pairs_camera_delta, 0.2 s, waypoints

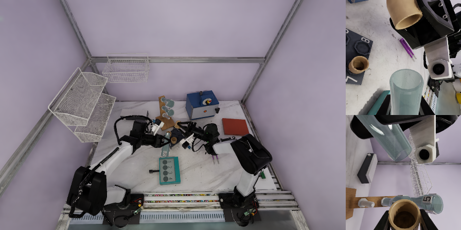R 37 64 828, -92 -35 16, 7 -56 -82, 36. L -32 145 798, 87 14 47, 47 2 -88, 28. Camera 882, 1 -63 -78

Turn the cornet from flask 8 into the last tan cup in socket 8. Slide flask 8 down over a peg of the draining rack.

R: position x=-20 y=+17 z=-27 rotation rx=+6.4 ry=-0.3 rz=-3.4 grip=-12 | L: position x=+28 y=+12 z=-17 rotation rx=-4.6 ry=+3.5 rz=+0.4 grip=-14
